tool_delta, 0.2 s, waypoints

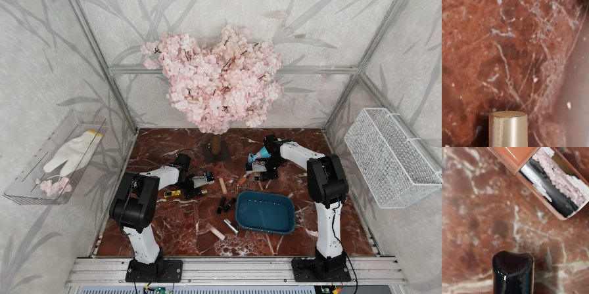R 202 862 509, -23 97 -2, -1 2 100, 19. L -102 867 434, 43 90 10, 27 -3 -96, 20. Camera 889, 0 77 63, 100 0 0

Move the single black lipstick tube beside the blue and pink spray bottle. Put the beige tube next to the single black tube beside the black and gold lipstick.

R508498464499500499495 L521497465502502502496
